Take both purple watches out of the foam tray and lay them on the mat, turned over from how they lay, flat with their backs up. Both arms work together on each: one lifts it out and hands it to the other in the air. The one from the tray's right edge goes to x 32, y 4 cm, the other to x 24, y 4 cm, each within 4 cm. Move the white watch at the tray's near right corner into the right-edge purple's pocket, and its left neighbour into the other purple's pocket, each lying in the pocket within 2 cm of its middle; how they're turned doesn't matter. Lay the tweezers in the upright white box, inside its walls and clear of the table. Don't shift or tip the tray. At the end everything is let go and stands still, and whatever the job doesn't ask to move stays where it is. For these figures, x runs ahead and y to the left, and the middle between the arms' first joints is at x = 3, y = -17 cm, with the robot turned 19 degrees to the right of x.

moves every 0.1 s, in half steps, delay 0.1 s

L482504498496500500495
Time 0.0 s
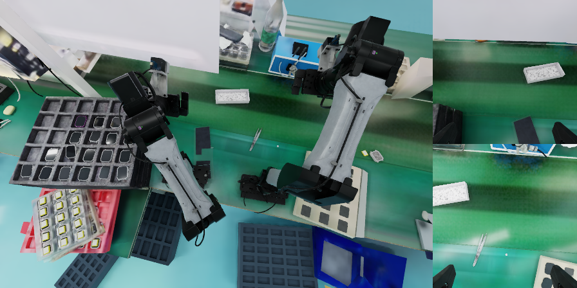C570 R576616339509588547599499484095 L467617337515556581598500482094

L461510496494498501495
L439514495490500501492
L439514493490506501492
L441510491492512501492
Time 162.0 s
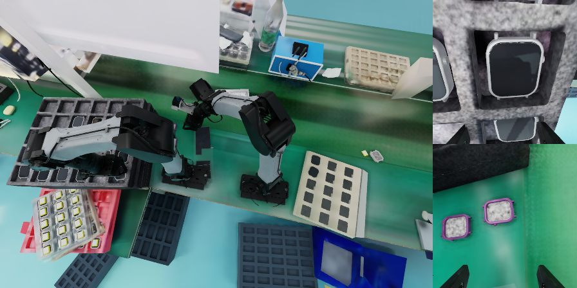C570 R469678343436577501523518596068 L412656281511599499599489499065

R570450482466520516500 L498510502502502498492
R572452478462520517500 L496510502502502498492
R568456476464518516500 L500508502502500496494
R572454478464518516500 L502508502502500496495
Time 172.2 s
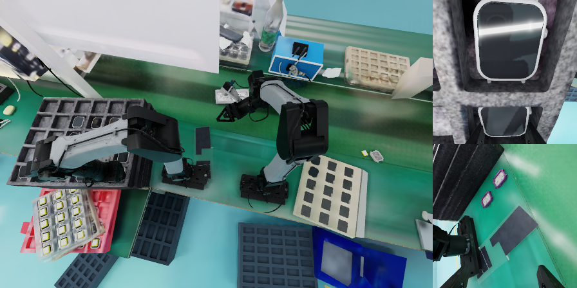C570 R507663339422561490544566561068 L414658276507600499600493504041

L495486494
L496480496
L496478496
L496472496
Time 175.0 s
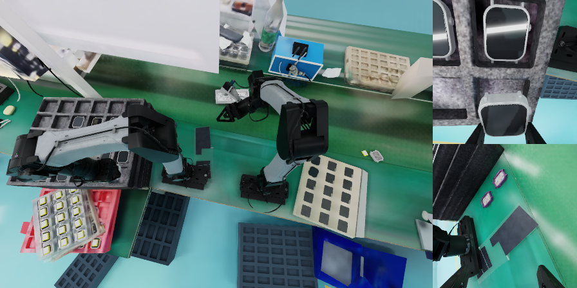C570 R507663339422561490544566561068 L414649276508600500600492504041

L498492520
L498486538
L499484564496500502500
L505486582496500500500
L510490585494496501500
L510494583492492503500
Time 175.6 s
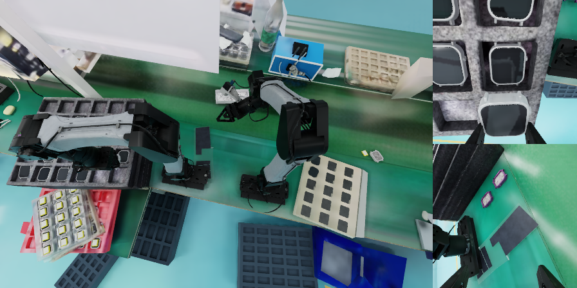C570 R507663339422561490544566561068 L413647284505600498600495499041

L509498581488492503500
L507498580487492506500
L501500578487490508500
L497502577485490508500
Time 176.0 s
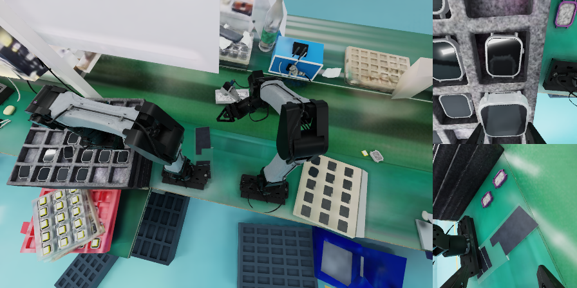C570 R507663339422561490544566561068 L414645302502600495600498493041

L495508577485490506500
L493510575485490506500
L493510565485488506500
L492508555487488506500
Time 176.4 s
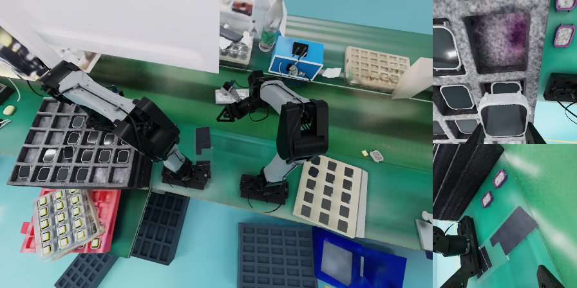C570 R507663339422561490544566561068 L415645316498600490600501491041

L493508543487490506500
L495508527489490505500
L496516519488492501500
L498520514488494499500
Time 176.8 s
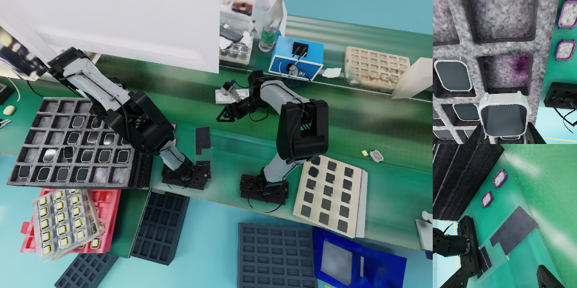C570 R507663339422561490544566561068 L415645324496599488600503492041

L496522515486494498500
L496522515488496497500
L495518511488496497500
L497520506488496497500
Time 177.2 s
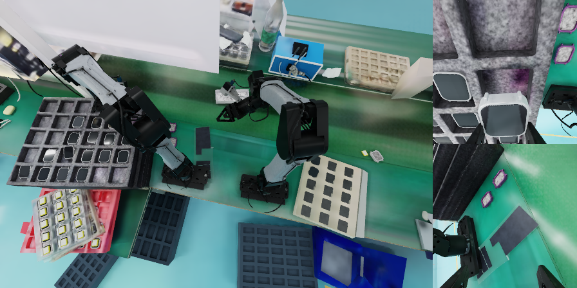C570 R507663339422561490544566561068 L415647327498599485600501492041

L498522502487496495500
L500522500487496495500
L498518498490496497500
L500514498490498499500
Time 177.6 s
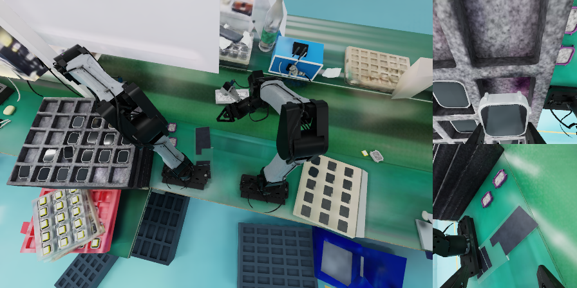C570 R507663339422561490544566561068 L414649328500598482600499493041

L500510496492498499500
L500510496492498499500
L500510496492498499500
L500510496492498499500
L500510498492498499500
L500506498
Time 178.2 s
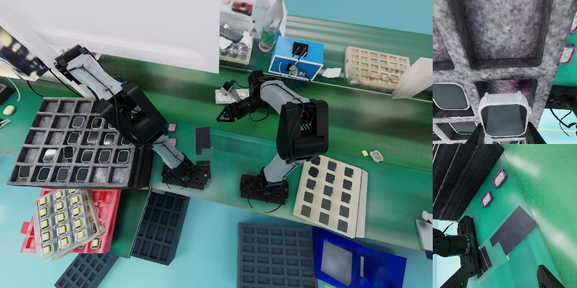C570 R507663339422561490544566561068 L414650328500598480600499493041

hold
hold
hold
hold
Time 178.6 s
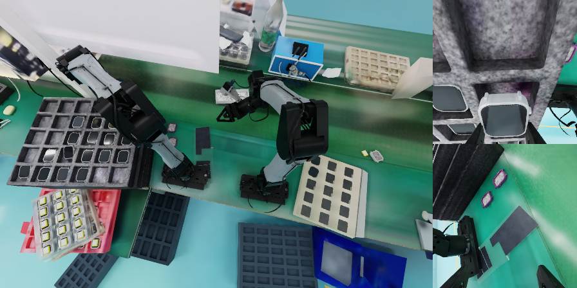C570 R507663339422561490544566561068 L414651327501598478600498494041

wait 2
L502506498
L505512493
L505520493
L504526496
L500518498
L498510500
